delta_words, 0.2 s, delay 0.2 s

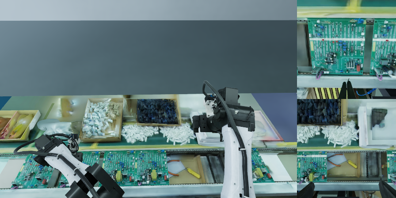R 242 550 372, -3 88 47, 100 2 2, 92. L -332 729 286, -1 96 27, 100 0 5, 0. Camera 947, 0 72 69, 100 -1 0

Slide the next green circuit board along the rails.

L left 21 down 40 near 10 tipnear 1 cw 2
